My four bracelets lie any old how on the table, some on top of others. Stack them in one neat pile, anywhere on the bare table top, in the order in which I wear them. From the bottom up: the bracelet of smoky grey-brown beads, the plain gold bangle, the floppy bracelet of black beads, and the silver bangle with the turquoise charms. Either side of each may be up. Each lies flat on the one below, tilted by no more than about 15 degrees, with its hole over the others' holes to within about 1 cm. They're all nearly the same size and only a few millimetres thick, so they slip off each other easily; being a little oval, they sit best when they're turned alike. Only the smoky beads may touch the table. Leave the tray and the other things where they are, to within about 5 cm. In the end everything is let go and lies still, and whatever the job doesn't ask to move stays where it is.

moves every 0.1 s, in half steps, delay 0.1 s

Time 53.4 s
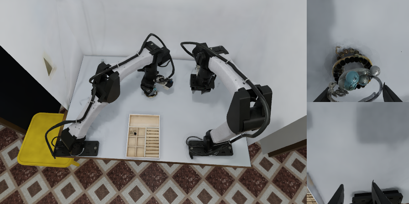C563 R550691357501600499599499489036 L492711375494599484472483406067

L503506497
L503506497
L501506496
L500506494
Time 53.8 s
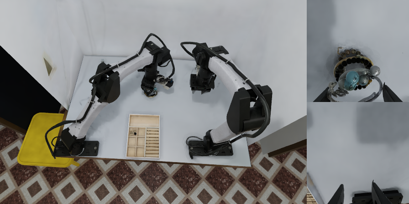C563 R550691357501600499599499489036 L492712375495599485473484405067

L498506496
L497506495
L498504496
hold
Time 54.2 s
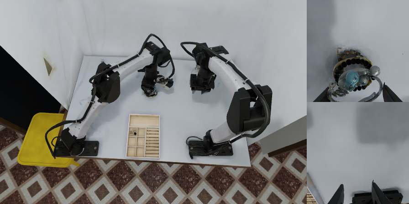C563 R550691357501600499599499489036 L492712375495599484474483405067

hold
hold
L500506500
L500512500
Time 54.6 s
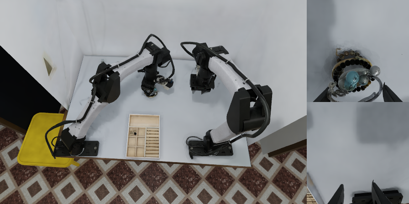C563 R550691357501600499599499489036 L492712374495598484474483405067

L499512499
L499512499
L500510500
L500506500
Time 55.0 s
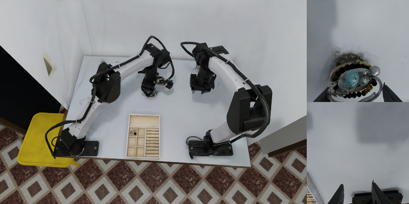C563 R550691357501600499599499489036 L492715374494598483474482405067

hold
hold
hold
hold
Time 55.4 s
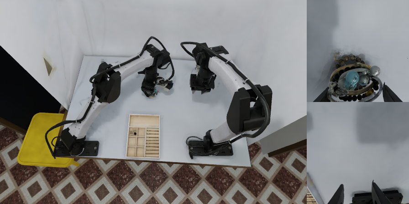C563 R550691357501600499599499489036 L492716374495598483474482405067

L500498500501500501523
L500498500501500501523
L500496500501500501513
L499496501
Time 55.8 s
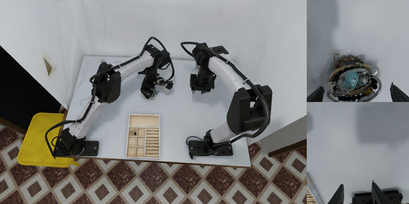C563 R550691357501600499599499489036 L492716374494598483474482405089

L499496501
L500496503
L499488504
L500482506
L503470505504500498500
L506460511508500494500
L503442511511500488500
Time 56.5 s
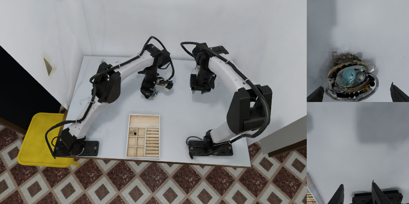C563 R550691357501600499599499489036 L492715374494598483474482405089

L499420513516500482500
L495386512521500479500
L492364512523502477500
L494380510519502479500
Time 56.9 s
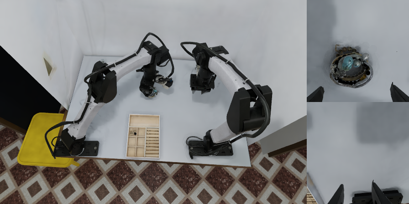C563 R550691357501600499599499489036 L492706374499599488473488404089

L492410509513502485500
L491446508508502491500
L492462509505502494500
L495464512507500493500
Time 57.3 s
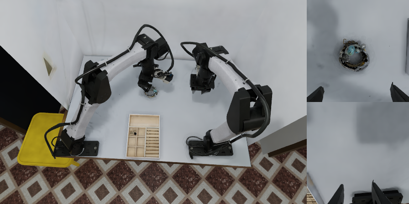C563 R550691357501600499599499489036 L492697374504600493473494404089

L495464512507500493500
L495464512507500493500
L495464512507500493500
L496466510507500493500
L499472507505502494500
L502484504
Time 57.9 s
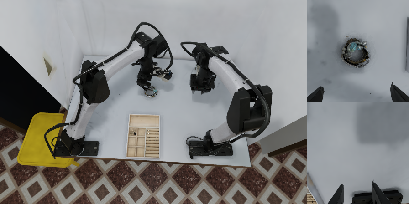C563 R550691357501600499599499489036 L491694375506600495473497404089

L501496501
hold
hold
hold
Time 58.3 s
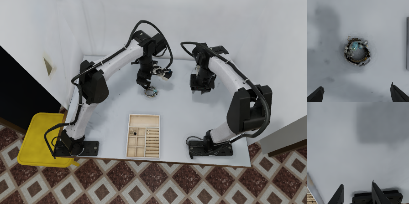C563 R550691357501600499599499489036 L491692375507600496472498404089

hold
hold
hold
hold
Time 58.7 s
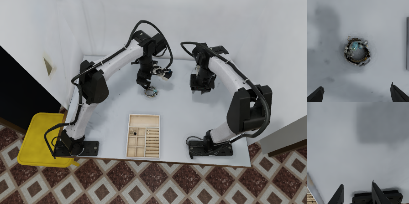C563 R550691357501600499599499489036 L491692375507600496472498404089

hold
hold
hold
hold
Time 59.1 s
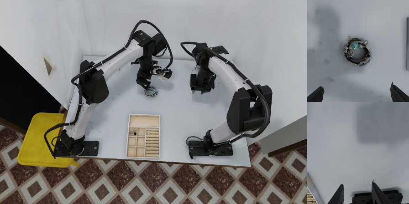C563 R550691357501600499599499489036 L491692375507600496472498404089

hold
hold
hold
hold
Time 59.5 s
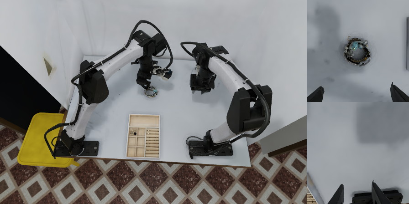C563 R550691357501600499599499489036 L491692375507600496472498404089

done
